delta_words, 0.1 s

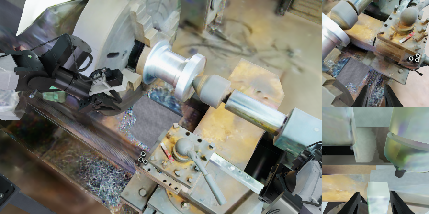R 292 817 206, -16 98 11, -55 0 -83, 47. L -118 670 400, 73 68 -6, -8 0 -100, 25. Camera 925, 0 86 50, 100 0 0

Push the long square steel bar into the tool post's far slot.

R left 2 down 1 tipleft 1 open 1 L right 0 open 1
